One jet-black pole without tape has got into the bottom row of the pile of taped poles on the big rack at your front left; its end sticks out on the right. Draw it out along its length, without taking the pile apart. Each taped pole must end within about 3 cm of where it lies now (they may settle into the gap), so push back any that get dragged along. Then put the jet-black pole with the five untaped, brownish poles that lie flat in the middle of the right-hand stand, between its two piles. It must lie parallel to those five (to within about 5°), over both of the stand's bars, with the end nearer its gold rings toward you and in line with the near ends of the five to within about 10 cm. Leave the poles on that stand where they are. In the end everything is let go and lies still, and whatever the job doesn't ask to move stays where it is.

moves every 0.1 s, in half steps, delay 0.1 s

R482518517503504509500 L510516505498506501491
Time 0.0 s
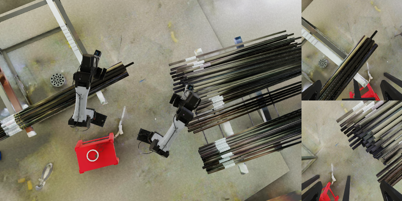C580 R588837295513588546595502469095 L461836338518588544593499463095

R465536535508508518500 L520532510494510502491
R453548548511510526500 L529544516492514503495
R445542557517512530493 L534548520492518503491
R445532561523516530493 L534550524495520504491
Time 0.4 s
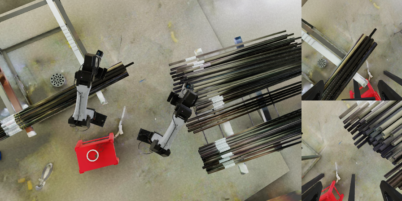C580 R582847300506590544593511466092 L464841339519590539591498459082

R445530563525518530495 L533550523495520504495
R444530564526518531495 L535548522495520504491
R445528567526518531495 L536548524494520502491
R445526567526518533500 L536550524494520502495
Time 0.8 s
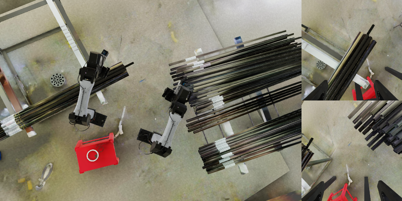C580 R574856308497587549588526460085 L468849342521592534587499451070

R444524570526516533500 L535552522494522502490
R444524570526516533500 L539550521494522502491
R446524571526516533500 L540548518494522500495
R444526572524516534492 L540550518494522500491
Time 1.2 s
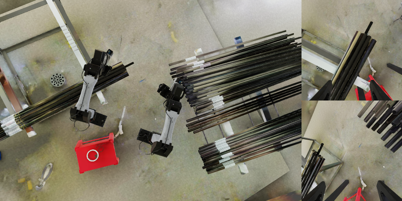C580 R565864316488582556580541457084 L473856345521593529583499444061

R445528574522516535492 L539552516492522501491
R446532576522516535495 L541552515492522501495
R446534576522516535495 L541552515491524499490
R446532576522516535500 L541554514491524499490
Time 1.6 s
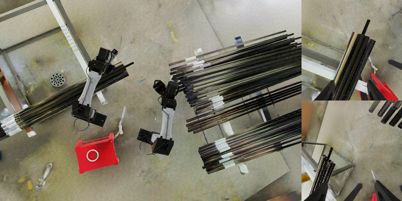C580 R557873324481576562569555454075 L478863348522595524577499436048

R446528576524516534500 L541554514491522499495
R444526576525516536500 L542554511491522499491
R444526576525516536500 L542554511489522499491
R446522576525514536500 L539554510489522499495
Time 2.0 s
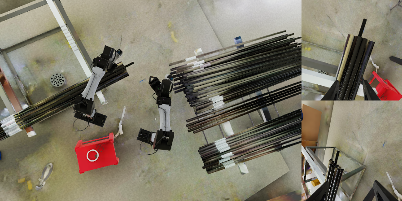C580 R550881331475570567558566452073 L482870350522596520572498431037

R446522578527514535492 L539554510489524499491
R446520576527514535492 L542552511491524499491
R443518574527514535495 L542548513491524499495
R443518574526514533500 L544546517491524499491
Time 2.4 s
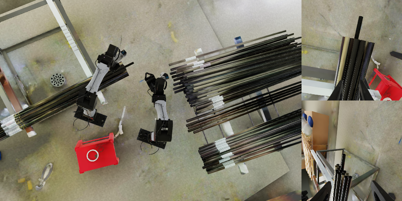C580 R541892341469561573542578453066 L487880352521597511564495423027

R445518574526514531500 L544544519492524496491
R453514567524514528500 L544538517492522496495
R454516564523514524492 L545542514492522496491
R453514567522514522492 L548548517491524499491
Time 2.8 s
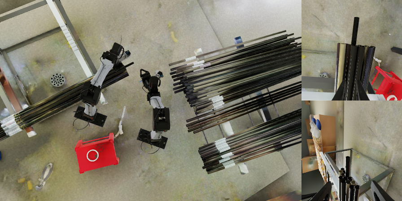C580 R532901349466553578529585455062 L492888355520598506557493418014

R459504560520512516500 L542542513490522497495
R461500560519508512500 L530526507492516496500
R466494556520508508500 L518508498494510496500
R468500553517506507500 L511496496498506494500
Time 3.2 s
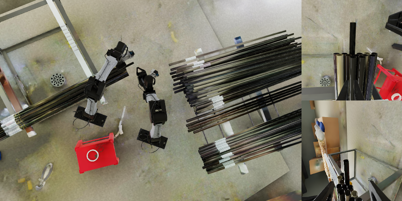C580 R527906354465549580523587457058 L496893357520598502551491415010

R475500538512504504500 L511496496496506495500
R479500532510504503492 L511498494496504495500
R483496529510504503492 L510498492496504495500
R481500530509504501500 L510498492496504495500
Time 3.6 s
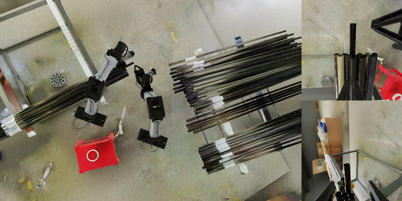C580 R523909359466546582521589459051 L496893358520598502550492414010

R481504525509502501500 L510498492496504495500
R482504523507502502500 L510498492494504496500
R484500522507502502500 L509498490494504496500
R484498522507502502500 L509498490494504496500
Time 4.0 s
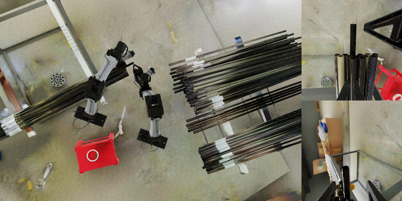C580 R521912360466545582521589459051 L496893358520598502550492414010

R482500523507502502500 L509498490494504496500
R486498520507502502500 L509498490494504496500
R490496514506502500500 L509498490494504496500
R494492513506502500500 L508498493495504498500
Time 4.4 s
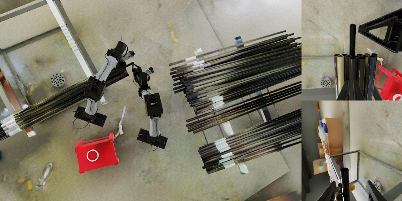C580 R519913361466545582521589460051 L497893358521598502550491414010

R494490513506502500500 L506500494
R494490513506502500500 L502504495
R494492513506500500500 L500508494
R494492513506500500500 L500508494
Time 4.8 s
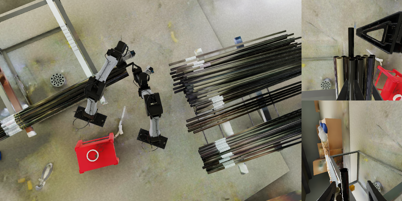C580 R519913362466545583521589460051 L498892358522597502549491413010

R492490513507500502500 L500508494
R494490513507500502500 L500508494
R491490511507500502500 L498508494
R493492511506500500500 L498508494
R493492511 L498508494
R493492511 L498508494
R493492511 L498508494
R493494511 L498508494
R493494511 L499506496
R493494511 L499504498
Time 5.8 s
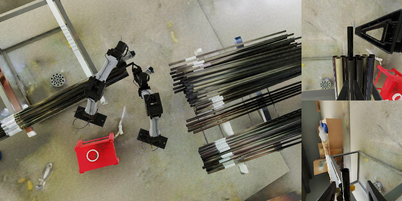C580 R519912362466544583520590461051 L498893357522598501549490413010

R494494508
R494494508
R496496508
R496496508
R496496508
R496496508
R496496508
R496496506
R497496503
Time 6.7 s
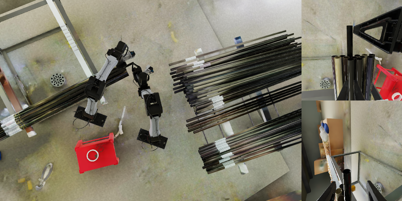C580 R519912363466543583520590461051 L498893357522598500549489413010

R497496503
R499498503
R499498503
R493500515502500499491
R488502525502500499491
R483504531501500497488
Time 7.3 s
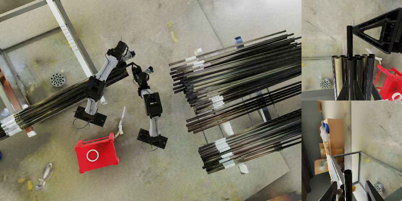C580 R518912365466542584520591463043 L498893357522598500548489413010

R483508529499500498492
R488514519497500497493
R493518511494500496500
R499516503494502496479
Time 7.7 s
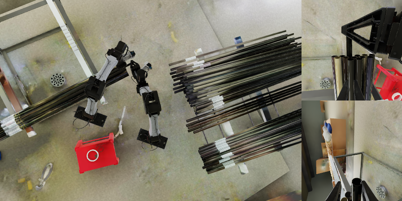C580 R516911369466540585520591465034 L498893357522598500548489413010

R500514500495500498480
R499510498497500497489
R500506500
R500504500
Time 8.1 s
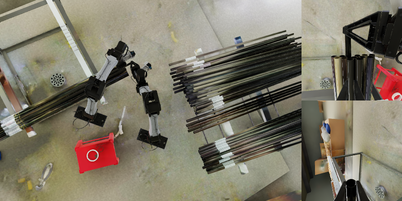C580 R516912369467542585521591463017 L498893357522598500548489413010

R500504500
R502510499496496495506 L499500498
R504514499496494493500
R518516504493492492500 L501500491496496499500
R533518510492492490500 L502500487492494501500
R548518517492492488500 L523502494487494500500
R563516523492492488500 L546506505485494501500
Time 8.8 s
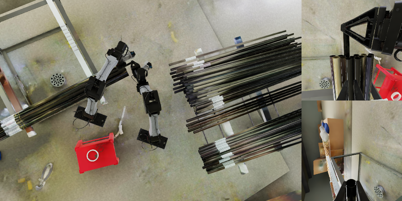C580 R518913371466544583523590462017 L498893356522598498549487414010

R570516527490492489500 L568510521485494501500
R573516528490492489500 L575512523484494501500
R549516515492494490500 L548508509486494503500
R549518513491494492500 L541508514491494503500
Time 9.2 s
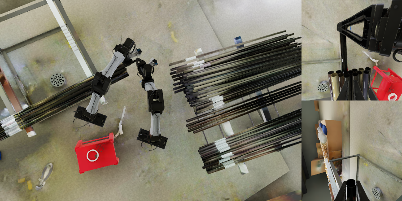C580 R529913377467546582524588460017 L511895363523597494547484413010

R549518515491494492500 L540510518492496503500
R541514515493494492500 L535508522
R556516517493496492500 L528520520497498503500
R561518517490496491500 L517528513496498508500
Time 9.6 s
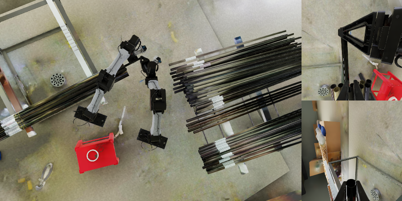C580 R535913380467549581525587458017 L518896367523597494547483413010

R568514525491494492500 L506534511497498510500
R579514528490496491500 L492544501496498512500
R581516525489496491500 L475544488493498515500
R576516525489496491500 L468542486493498517500
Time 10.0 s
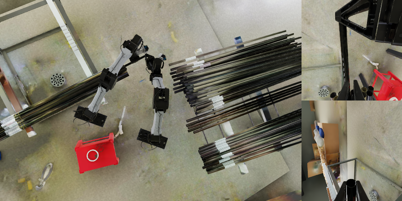C580 R545913386468551580526586456017 L520900368522597492546483413010

R571516522489496493500 L460540482493500517500
R573516522489496493500 L456534481495500516500
R575518521487496494500 L454526482496500514500
R577516522487496494500 L457510485499500511500
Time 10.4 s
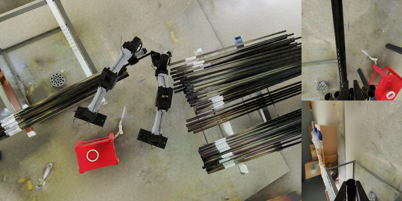C580 R555913392468553578527584453017 L515907363514598485547480414010

R579518520487496494500 L461492492504500507500
R577522516485496494500 L463480498506498506500
R580520517488498496500 L468472505508498504500
R582518518488500496500 L474474505510498503500
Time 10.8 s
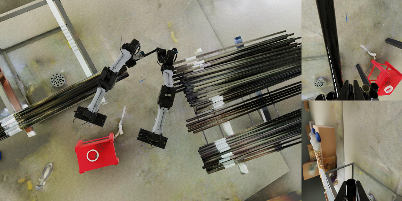C580 R566913398469555577528583452017 L512909361512598482547479414010

R579510522494500496500 L479480505508498504500
R576502525498502494500 L480482505508500504500
R562500519500502494500 L484480508508500504500
R549496515502502493500 L484480508507500502500
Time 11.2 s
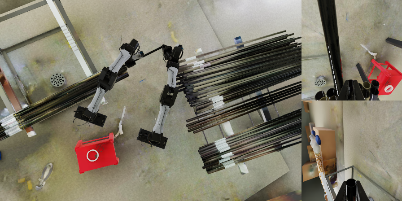C580 R575912404470555578528583452017 L511909360511598482547479414010

R535502505500502494540 L486480507507498502500
R527506499501500496540 L486480507507498502500
R521510493497500497540 L486480507507498502500
R514514491496500499524 L486480507507498502500
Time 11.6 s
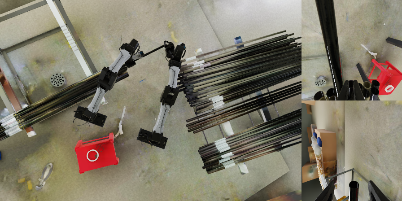C580 R579910406472554579530583454064 L511909360511598482547479414010

R510514492496500499516 L486480507507498502500
R510514492 L486480507507498502500
R510514492 L487480506507498502500
R508514493 L492486507
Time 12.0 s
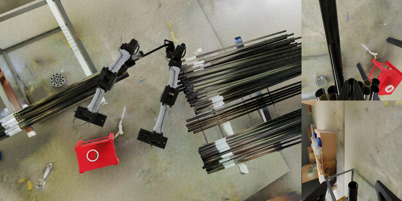C580 R579910406472554579530583454079 L509907361511598484547481414010

R508512493 L495494504
R507496485501498502500 L497502499
R506480479504496505500 L497504499
R511454464511500507506 L497504499
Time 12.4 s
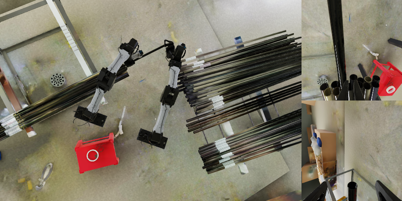C580 R579914404472556578530583452079 L509906361511598486547482414010

R521400463519506506506
R526366483528508503500
R514336497542514498471
R499340496546520497471
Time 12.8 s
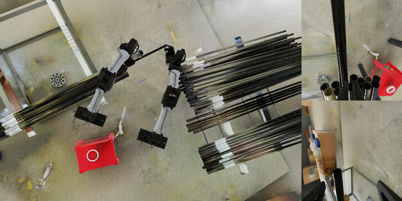C580 R580908398473552581526585454072 L509906362511598486547482414010

R492378488536520500484
R478410480536528500500
R462434471537534502500
R450454452537542502500
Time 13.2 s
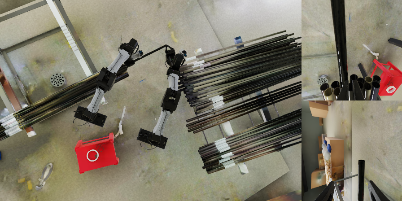C580 R577902392484543589521590461056 L509906361510598486547483414010

R451452455541546503500
R460440459547550501500
R471432459549552502500
R478434459549552500495
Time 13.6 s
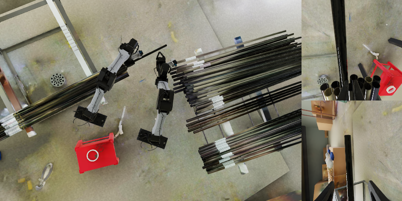C580 R564908382501535594515593465056 L509906361510598486547482414010

R477440457545550502495
R490442470539540502500
R487472473524530502500
R482504472513522502500
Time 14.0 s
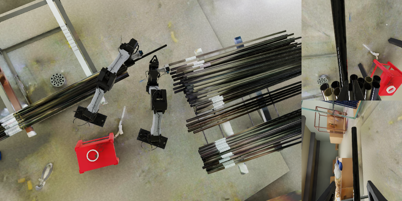C580 R557903377517519597511597479052 L509906361510598486547482414010

R469538466503518501500
R472548467496514499500
R467542477494508500500
R471524489498504501500
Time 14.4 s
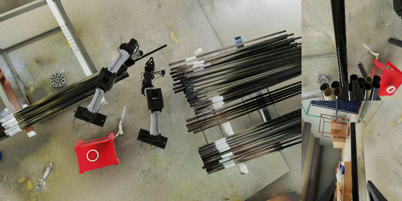C580 R550908374522518596511597479052 L509906361510598486547482414010

R475518494
R473520496
R475514500498500501500
R485508501
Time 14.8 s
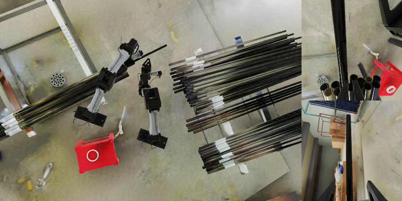C580 R545910373522519596511597479052 L509906361510598486547483414010

R490504501
R491506503
R484508503499500503500
R482510504
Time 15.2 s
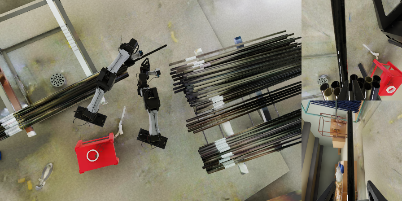C580 R543909374522517596511597480052 L509906361510598486547483414010

R484514501498498501500
R489516499
R496514499
R499510498
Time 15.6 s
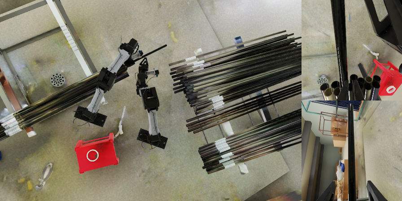C580 R541910374521517596511597480052 L509906361510598486547483414010

R500506500
R500506500
R500506500
R499508498
R501508497
R499508498
R499506498
R500506500
R499506498
R499506498
R499508498
R499508498
R499506498
R499506498
R499506498
R500506500
R500506500
R499506498
R501506497
R501508497
R501506497
R501506497
R501506497
R490508508498496501493
R478510516496490501493
R469510526496486501490 L499504503
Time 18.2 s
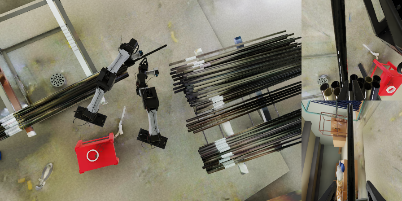C580 R541910375521517596511598481048 L509906361510598486548483414010

R461512528496482501493 L498506505
R460516526494480500491 L498508505
R460520524492480501494 L496510508
R468520517491482499495 L498510507
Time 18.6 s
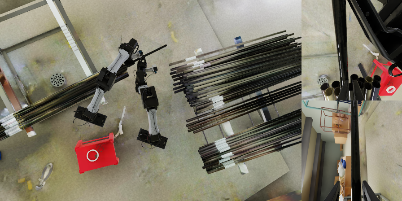C580 R536910380514516598511598483035 L508906362511598486548483414010

R472518512493486498500 L499510504
R480518505493490498479 L501510504
R485516501495492498480 L501510504
R489512499495494498489 L501510504
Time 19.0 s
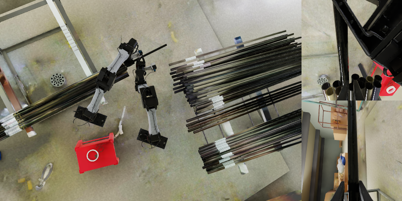C580 R534911382510518598511598481017 L508906362511598486548483414010

R490506501497494499500 L501510504
R490506501497494499500 L501510504
R490506501497494499500 L501510504
R491510503494492496506 L501510504
R491516505491488492500 L501510504
R506520511488488489500 L501510504
R522524516485488486500 L501510502
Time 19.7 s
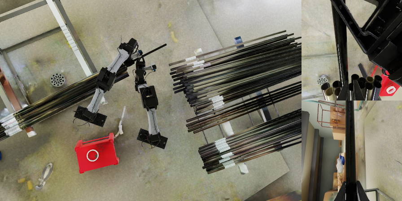C580 R533911382509518598512597481017 L508906362511598486548483414010

R541528522482488485500 L501508502
R563528525480492486500 L499508503
R579528528480496484500 L499508503
R587528527478500484500 L500508500
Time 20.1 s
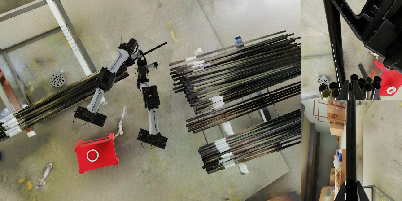C580 R538912387504523597516596477017 L508907362511598486548483414010

R589528526478500484500 L500508500
R589528525476502485500 L500508500
R589528525478502484500 L500508500
R586530523476502485500 L500508500
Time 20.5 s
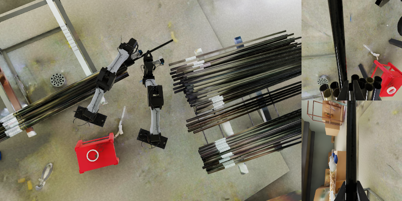C580 R550912392506529596520593470017 L508907362511598486548483414010

R586528523478500486500 L500506500
R586526521478500486500 L500504500
R588524523478500486500
R588522523479500488500
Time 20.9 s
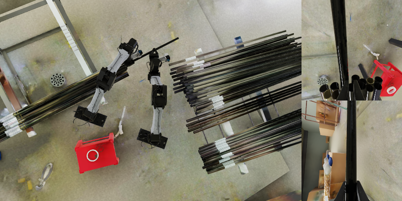C580 R561913397507536593523590464017 L508907362511598486548483414010

R586522521481500488500
R585522520481500488500
R585524520480500490500
R583524520480500490500
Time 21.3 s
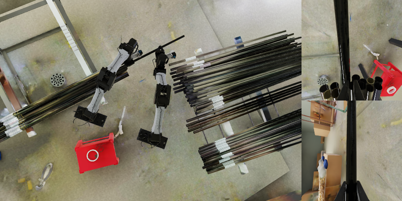C580 R572914403509541591525587458017 L508907362511598486548483414010

R584524518480500490500
R587526514478500491500
R589524514480502490500
R586520515482502491500
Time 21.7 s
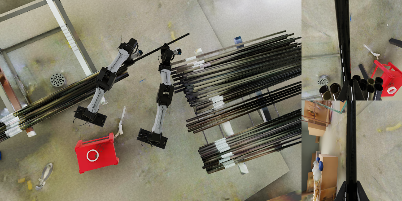C580 R582915408509546588527584453017 L508907363511598486548483414010

R570516506485502493500
R561510505491502492500
R554504503494504494500
R551496508498504494500
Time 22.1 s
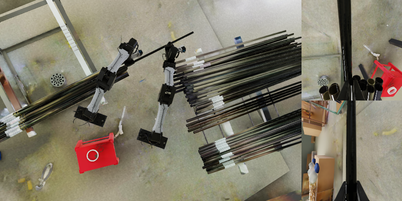C580 R589915411510549587528582450017 L509907363511598486548483414010

R551492506500504494500 L497502497
R550492504502504493500 L497502497
R547490503502504493500
R547488503504506492500 L497502497
